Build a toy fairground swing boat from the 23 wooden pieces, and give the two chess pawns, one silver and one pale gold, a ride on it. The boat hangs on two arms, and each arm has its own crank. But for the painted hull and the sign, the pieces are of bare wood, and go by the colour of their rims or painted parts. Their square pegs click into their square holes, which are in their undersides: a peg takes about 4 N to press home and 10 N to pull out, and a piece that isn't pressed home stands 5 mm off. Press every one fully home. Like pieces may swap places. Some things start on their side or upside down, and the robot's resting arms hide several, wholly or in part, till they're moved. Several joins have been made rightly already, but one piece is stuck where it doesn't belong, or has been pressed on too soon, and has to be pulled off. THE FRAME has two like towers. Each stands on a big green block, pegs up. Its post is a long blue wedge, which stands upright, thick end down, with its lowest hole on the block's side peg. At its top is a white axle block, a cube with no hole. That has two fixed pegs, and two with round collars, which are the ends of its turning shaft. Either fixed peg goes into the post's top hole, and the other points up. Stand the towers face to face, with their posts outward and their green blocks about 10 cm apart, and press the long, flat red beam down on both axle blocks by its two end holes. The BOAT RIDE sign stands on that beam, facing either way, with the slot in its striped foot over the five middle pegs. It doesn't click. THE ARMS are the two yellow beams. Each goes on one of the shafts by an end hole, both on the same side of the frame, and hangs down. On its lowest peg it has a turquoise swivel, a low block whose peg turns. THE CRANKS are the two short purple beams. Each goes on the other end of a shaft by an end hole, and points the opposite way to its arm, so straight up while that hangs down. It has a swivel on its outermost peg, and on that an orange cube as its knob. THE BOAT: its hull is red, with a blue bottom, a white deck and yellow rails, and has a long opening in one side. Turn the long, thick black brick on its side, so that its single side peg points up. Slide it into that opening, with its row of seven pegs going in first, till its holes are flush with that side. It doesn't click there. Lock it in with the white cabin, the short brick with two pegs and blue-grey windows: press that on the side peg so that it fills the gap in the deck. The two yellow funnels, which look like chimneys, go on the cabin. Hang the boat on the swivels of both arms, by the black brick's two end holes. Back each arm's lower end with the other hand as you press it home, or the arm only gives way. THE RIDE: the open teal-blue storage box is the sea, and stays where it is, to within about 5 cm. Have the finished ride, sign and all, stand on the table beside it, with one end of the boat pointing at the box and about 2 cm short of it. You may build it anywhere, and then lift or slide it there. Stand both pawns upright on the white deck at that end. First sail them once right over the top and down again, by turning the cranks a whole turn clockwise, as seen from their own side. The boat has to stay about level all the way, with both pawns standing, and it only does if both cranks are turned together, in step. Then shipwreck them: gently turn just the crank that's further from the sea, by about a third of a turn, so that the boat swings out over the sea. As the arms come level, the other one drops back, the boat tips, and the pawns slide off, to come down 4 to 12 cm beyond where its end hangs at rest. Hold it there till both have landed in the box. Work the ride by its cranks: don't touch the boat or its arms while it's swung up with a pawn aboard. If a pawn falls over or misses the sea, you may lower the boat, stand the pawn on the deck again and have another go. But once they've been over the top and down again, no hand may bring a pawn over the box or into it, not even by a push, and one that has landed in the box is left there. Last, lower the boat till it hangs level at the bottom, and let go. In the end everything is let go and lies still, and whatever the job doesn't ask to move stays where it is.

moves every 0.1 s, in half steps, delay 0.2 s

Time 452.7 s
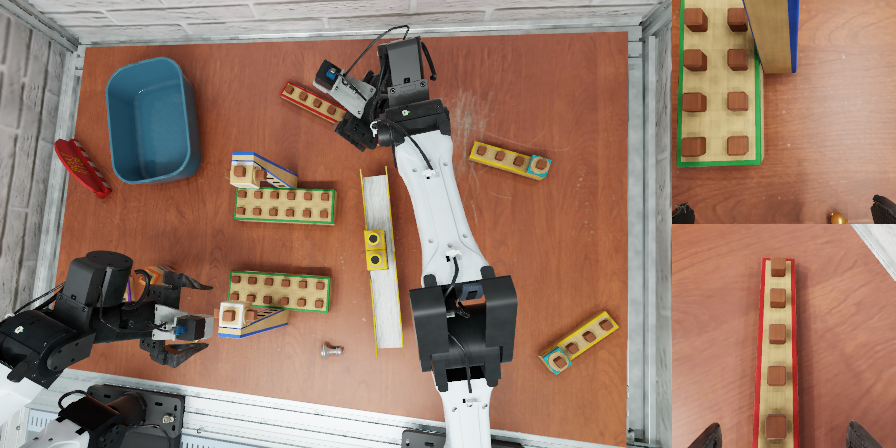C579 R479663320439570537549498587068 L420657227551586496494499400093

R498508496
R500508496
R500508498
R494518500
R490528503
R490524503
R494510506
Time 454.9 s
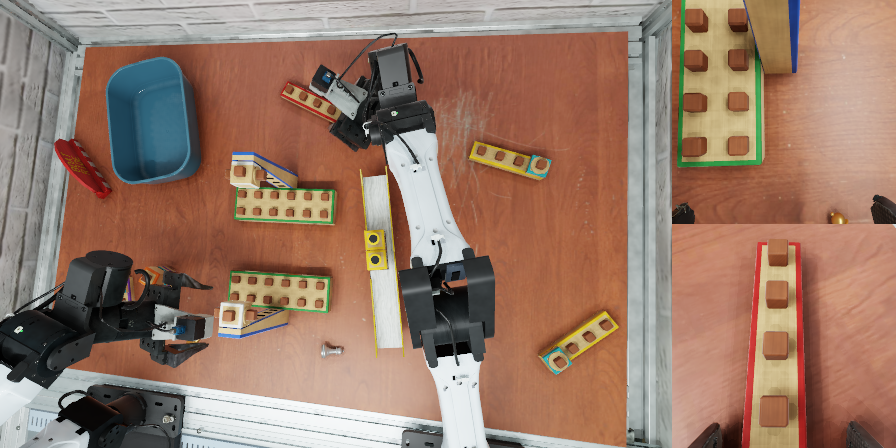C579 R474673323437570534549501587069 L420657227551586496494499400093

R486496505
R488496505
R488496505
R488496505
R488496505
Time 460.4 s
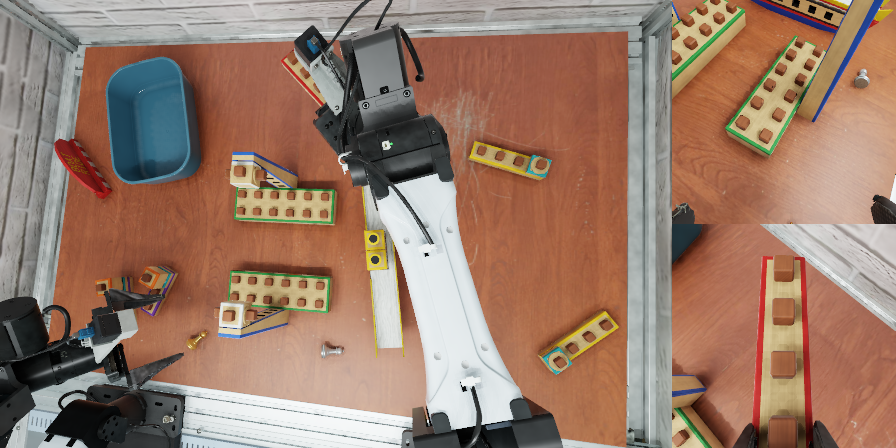C579 R480630308455573551577503563031 L413640226573563527546485412093

R490388441516540505490 L503480508486478469500
R490394439514542505490 L503478510484480469500
R492406434512542505490 L503476512486480469500
R488412431512542503490 L505474514486482469500
R485420429512544503490 L507472516486482467500
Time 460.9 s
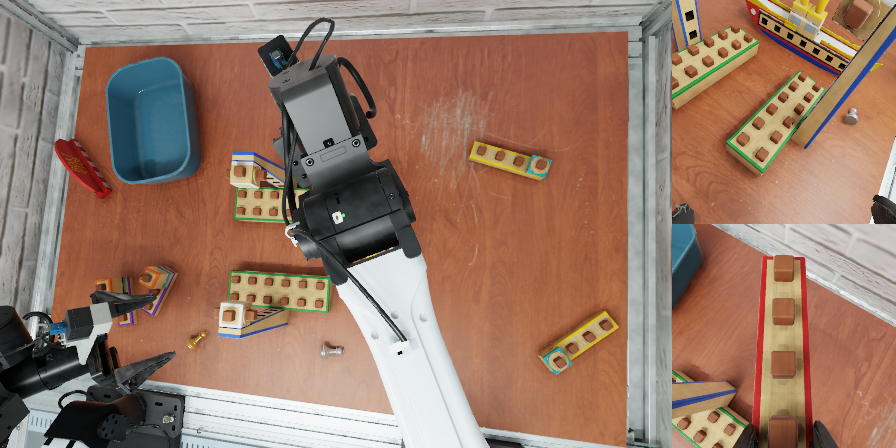C579 R474616297466572561588501548031 L413635227578553534554472420093

R487426429512544503490 L507472518486482467500
R485434427512544505490 L507472520486482467500
R487440425512544505490 L509470521486484467500
R489442427514544505490 L510468525486486469500
R487448427514542505490 L512470525488488471500
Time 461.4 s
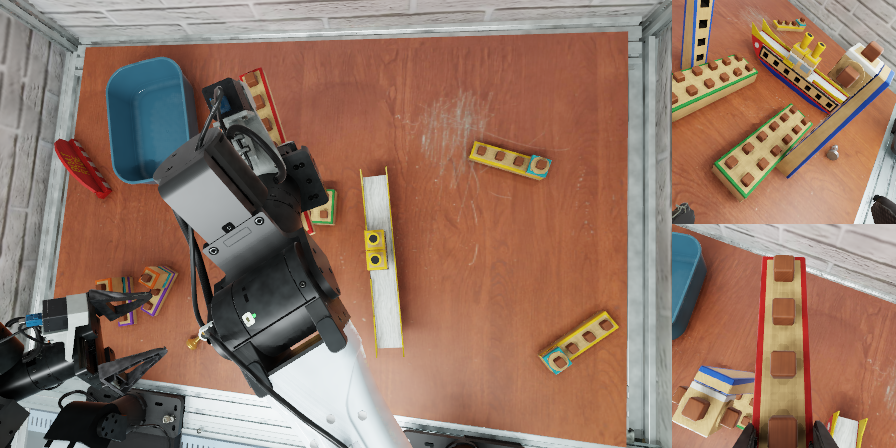C579 R465608283479572566595500530031 L415628229582541539555457429093

R487450429514542505490 L512476525488490473500
R488450433516542505490 L511482521490492477500
R484450439516540507490 L514482523493492478500
R485460449516538507490 L514484523493494480500
R492476464514534505490 L511490521495494484500
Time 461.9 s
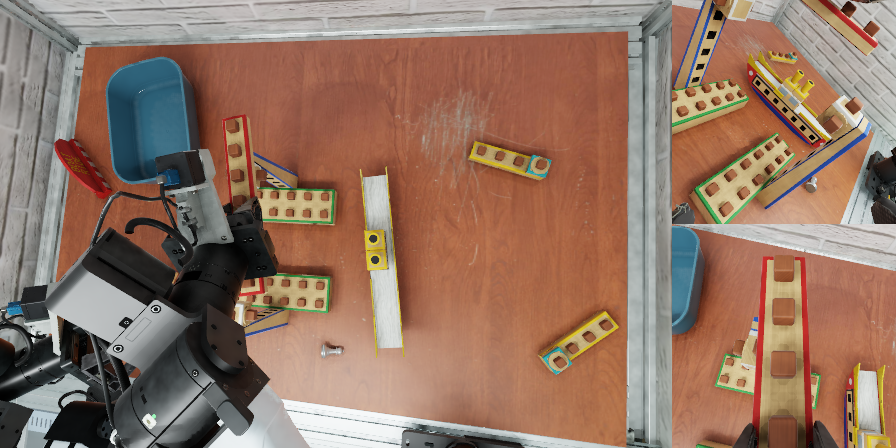C579 R456607269491573568599498515031 L416622233585531543553445435093

R496494476512528501490 L507496522495494488500
R501496484510524501490 L505500520497494492500
R499490488512520503490 L503502520498494494500
R502480494514516503490 L501506518500494496500
R502480498514512503490 L501508518500494498500
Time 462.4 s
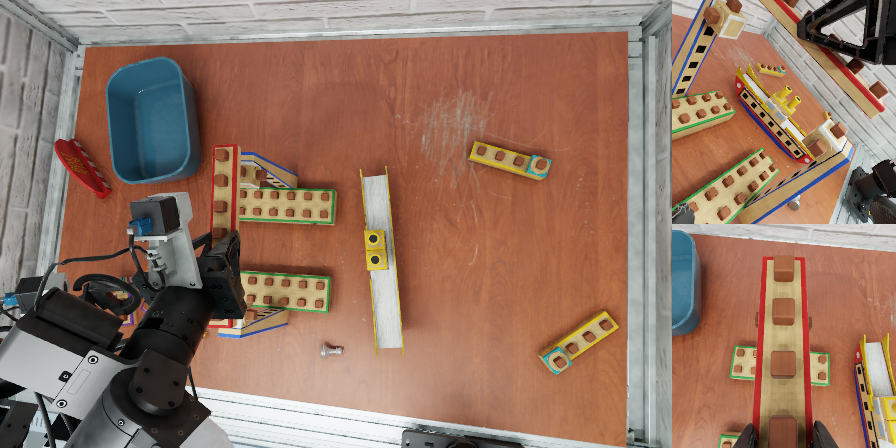C579 R450608259500571570600499501031 L419618235587524543547437438093

R504482502514510503490 L501510516500494500500
R504486502512508503490 L501510516
R504486502512508501490 L499510516500494500500
R504492504512506501490 L497508516502494500500
R504496504512506499490 L497508516502494500500
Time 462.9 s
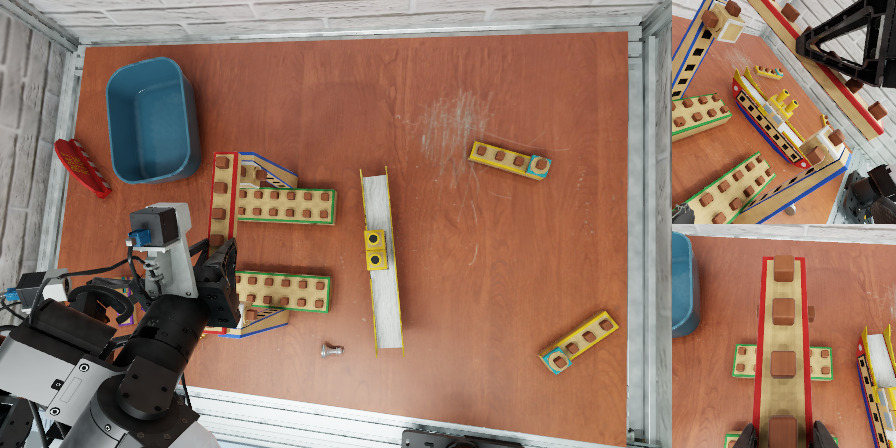C579 R449609257502571571600500497031 L420618236588523543546436439093

R506498506512506499490 L499508514502494500500
R504492506512506501490 L499508514502494500500
R505488508512504501490 L499510514502494500500
R505486508512504501490 L497510512502494500500
R505486508512504501490 L497512512
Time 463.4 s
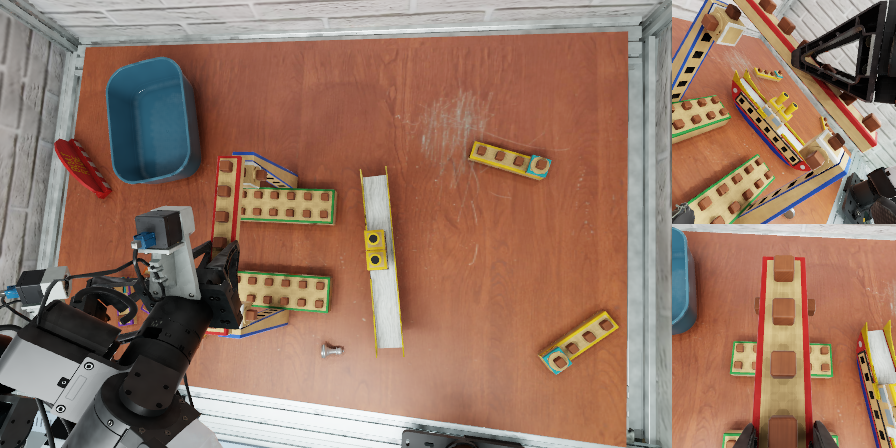C579 R449611257503571570600499496031 L420617237588522543546435439093

R505484508512504501490 L497514510
R505484508512504501490 L497514510
R505484508512504501490 L497514510
R505484508512504501490 L497514510
R505484508512504501490 L497514510
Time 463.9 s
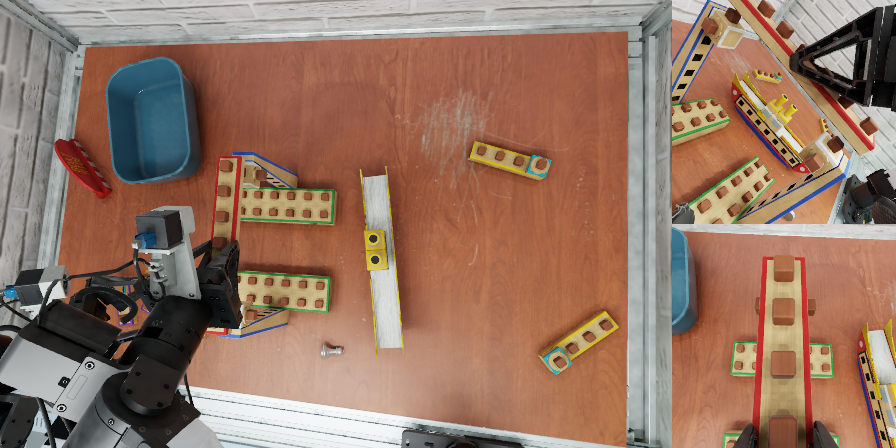C579 R448611257503571570600500496031 L420617237588521543546435439093

R504484506512504501490 L497514510
R504482502510502503490 L497512508
R504482500506502504490 L497510508
R504480500504500504490 L498510506
R506476500504500504490 L498510506
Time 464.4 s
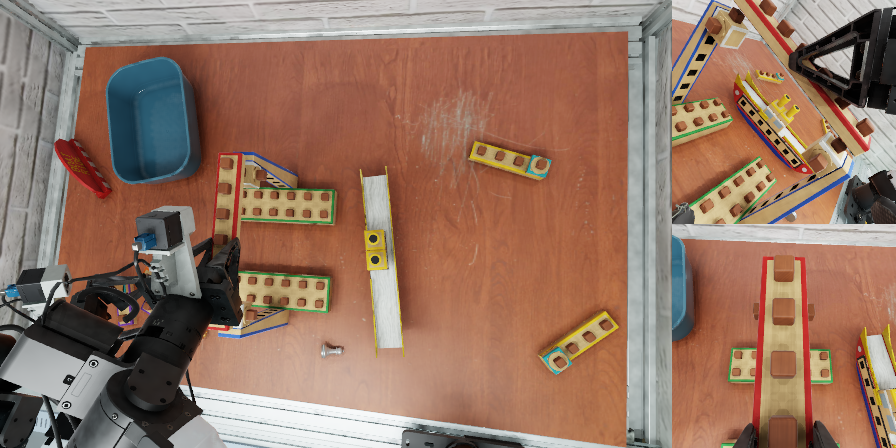C579 R448612258505568573600498495031 L420618237587521544546435440093

R506476500504500504490 L498510506
R506476500504500504490 L496508506
R506476500504500504490 L496508506
R504476500504500504490 L496508506
R504476500504500504490 L498508506
R504478500504500504490 L496508506
R504478498504500506490 L498508506
R504478498504500506490 L498508506
R504478498 L498508506
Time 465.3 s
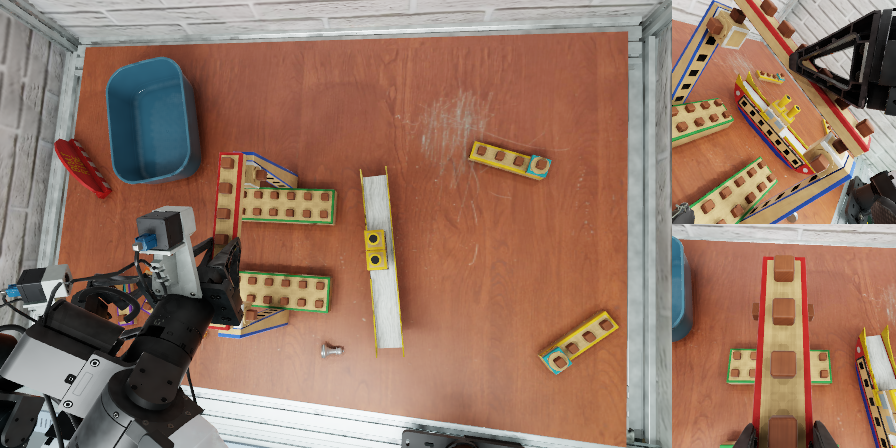C579 R448612258505568573600498494031 L420618238587521544547435440093

R504482498 L498506504
R504486498 L498506504
R504486498 L498506504
R504488498 L498506504
R504486498 L498506504
R504490496 L498506504
R504492494 L498506504
R503494492 L498506504
R503494492504498502490 L498506504
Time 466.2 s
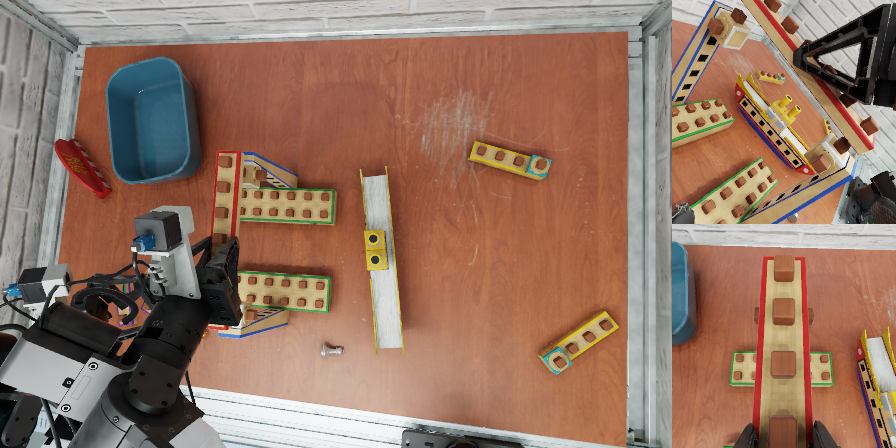C579 R448611258505567574600500494031 L420618238587521545547436440093

R504494494 L498506504
R504494494 L498504502
R502490498
R502490496
R502490496
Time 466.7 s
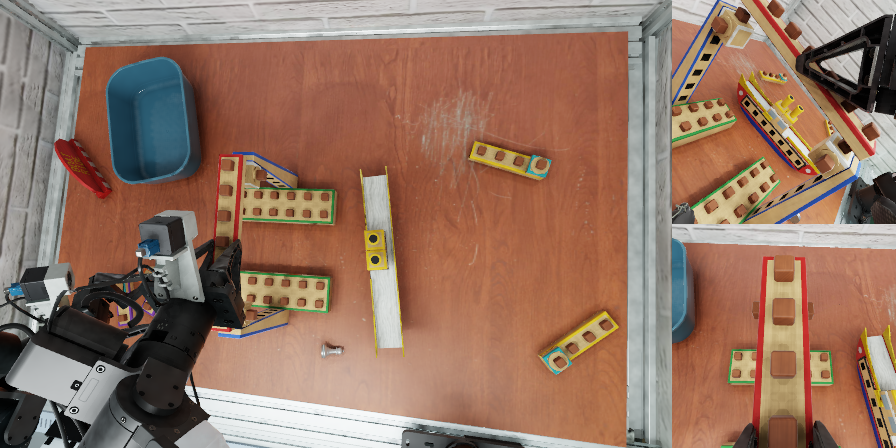C579 R449612257505567574600499494031 L420619238587522545547436440093

R504492496
R504490496
R504490496
R504490496
R504490496
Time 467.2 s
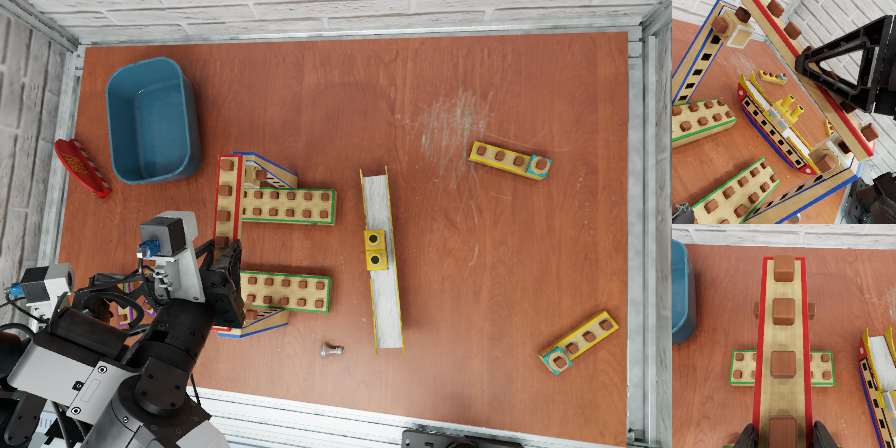C579 R448612257504566575600500494031 L420619238587522545547436440093

R504490496
R504490496
R504490496
R504494498
hold
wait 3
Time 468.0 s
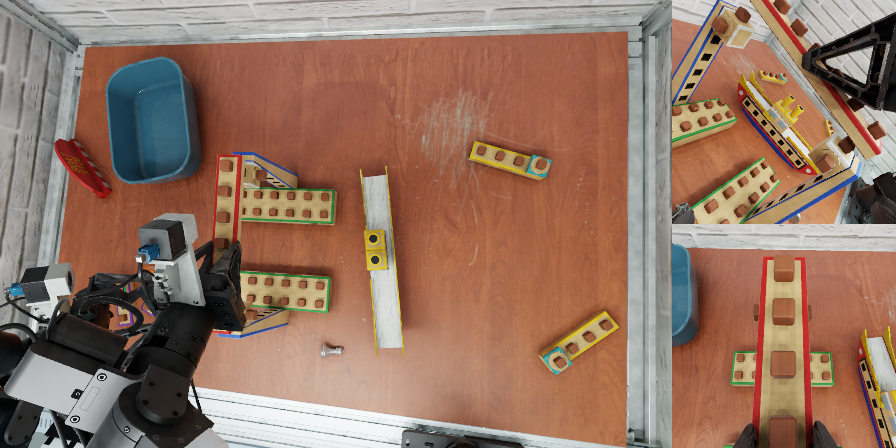C579 R449611257503566575600501495031 L420619238587522545547436440093

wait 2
R500504500
R500504500
R500504500
R498502502
R498504502
R500504500
R500506500
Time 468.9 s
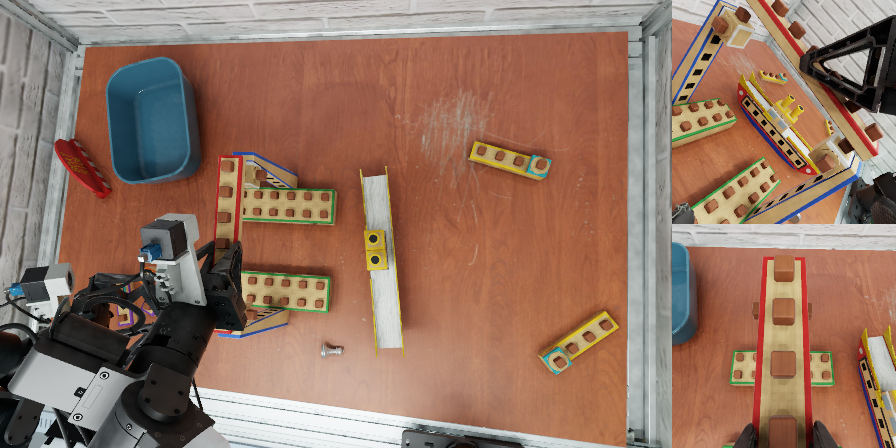C579 R449612257504566575600501495031 L420619238587522545547436440093

R500504500
R500502502
hold
R500504500
R500506500
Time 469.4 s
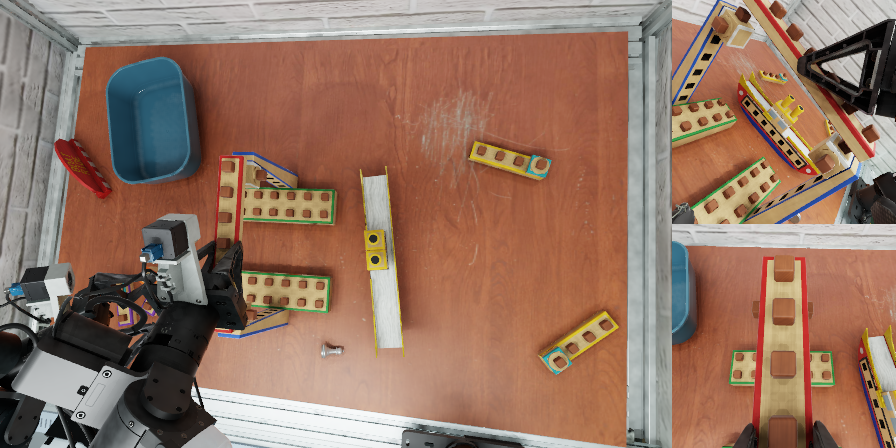C579 R449612257504566575600501495031 L420619238587522545547436440093

R500508500
R500506500
R500506500
hold
R500500500
